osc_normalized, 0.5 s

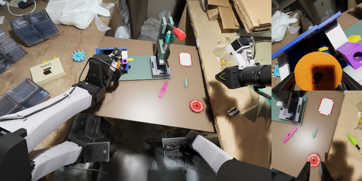R 242 -332 227, 51 9 -85, 18 -98 0, 19. L 391 101 133, 87 -13 -48, -35 -85 -40, 77. Camera 32 10 599, 41 -4 -91, -6 -100 1

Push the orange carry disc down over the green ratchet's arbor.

[0.000, 0.000, 0.000, 0.000, 0.000, 0.000, 0.58, 0.058, 0.000, -0.026, -0.010, 0.065, 0.000, 0.21]
